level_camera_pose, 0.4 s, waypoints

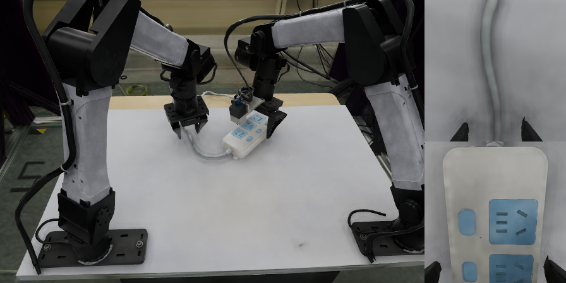R 117 531 612, -15 96 -22, -75 4 66, 92. L -62 543 603, 0 99 13, 93 -5 36, 46. Camera 562, 0 69 72, 100 -1 0
R529633403485596478425504566092 L485636401500599513593495536046

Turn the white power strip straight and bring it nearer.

R528635403483596476425504566092 L486638402501599512593495536046
